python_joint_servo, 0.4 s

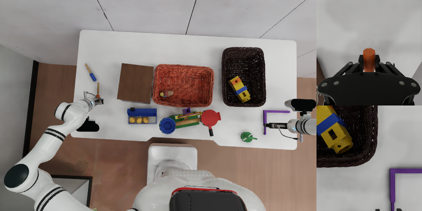R joints 69 51 -35 79 -15 29 -27, 274 -419 97, 0 5 -100, 4 -100 -5, 32. L joints -27 -65 -45 -74 -71 49 -23, 361 433 61, 25 7 -97, -3 100 6, 18. Camera 275 115 955, 8 1 -100, 5 -100 -1
right.servo_j([1.211, 0.886, -0.612, 1.373, -0.254, 0.506, -0.479])
right.gripper.move(0.032)
left.servo_j([-0.463, -1.130, -0.783, -1.291, -1.239, 0.857, -0.406])
left.gripper.move(0.018)

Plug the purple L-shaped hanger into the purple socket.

right.servo_j([1.167, 0.934, -0.609, 1.302, -0.259, 0.501, -0.479])
left.gripper.move(0.000)
